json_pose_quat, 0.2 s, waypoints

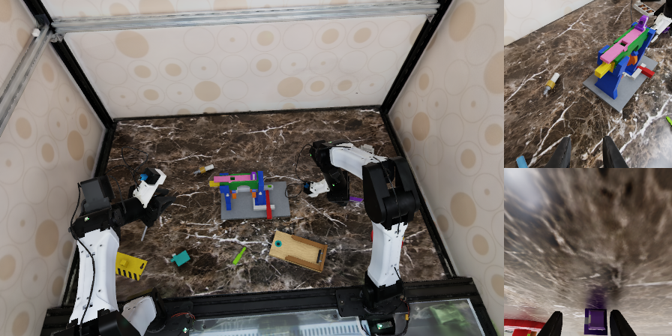R 326 -297 19, -14 -42 -90, 97 -26 -3, 38. L 278 252 200, 57 -64 -52, -74 -67 1, 28. Camera -113 46 927, 54 -4 -84, -7 -100 0
{"right": {"position": [0.326, -0.297, 0.019], "rotation": [0.126, 0.770, 0.596, -0.190], "gripper": 0.038}, "left": {"position": [0.278, 0.252, 0.200], "rotation": [0.203, 0.796, -0.353, 0.447], "gripper": 0.028}}

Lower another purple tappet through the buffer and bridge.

{"right": {"position": [0.334, -0.297, 0.018], "rotation": [0.138, 0.772, 0.593, -0.181], "gripper": 0.040}, "left": {"position": [0.278, 0.252, 0.201], "rotation": [0.203, 0.796, -0.353, 0.448]}}
